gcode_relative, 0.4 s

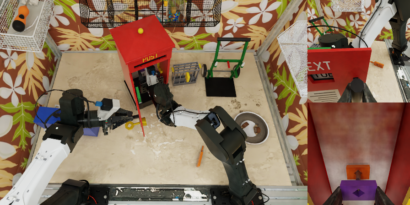R 493 65 182, 91 41 3, 41 -91 -1, 46. L 246 104 256, 17 -96 -21, -99 -17 0, 16. Camera -5 10 855, 45 2 -89, 1 -100 -2

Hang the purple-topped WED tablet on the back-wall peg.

T1 G91 G1 X-0.2 Y-0.1 Z0.6 A0.1 B0.0 C0.0 S40.7
T2 G91 G1 X0.0 Y0.0 Z0.0 A0.0 B0.0 C0.0 S1.2
